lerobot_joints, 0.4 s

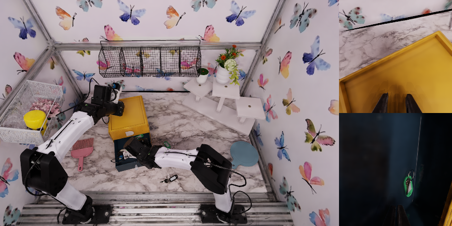R joints 64 110 72 -12 30 -56, 297 85 109, 70 28 -66, 64 17 75, 2. L joints -16 94 84 -33 0 0, 449 186 237, 70 -18 -69, -25 -97 -1, 21. Camera -117 -62 893, 62 0 -78, 0 -100 0
{"right_j1.pos": 64.0, "right_j2.pos": 109.7, "right_j3.pos": 72.4, "right_j4.pos": -12.0, "right_j5.pos": 30.0, "right_j6.pos": -56.5, "right_grip.pos": 2, "left_j1.pos": -16.4, "left_j2.pos": 94.4, "left_j3.pos": 83.7, "left_j4.pos": -33.5, "left_j5.pos": -0.3, "left_j6.pos": -0.3, "left_grip.pos": 24}

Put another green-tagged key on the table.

{"right_j1.pos": 66.0, "right_j2.pos": 107.2, "right_j3.pos": 69.2, "right_j4.pos": -12.3, "right_j5.pos": 30.4, "right_j6.pos": -54.7, "right_grip.pos": 2, "left_j1.pos": -16.1, "left_j2.pos": 95.4, "left_j3.pos": 82.0, "left_j4.pos": -36.4, "left_j5.pos": 0.0, "left_j6.pos": -0.2, "left_grip.pos": 23}
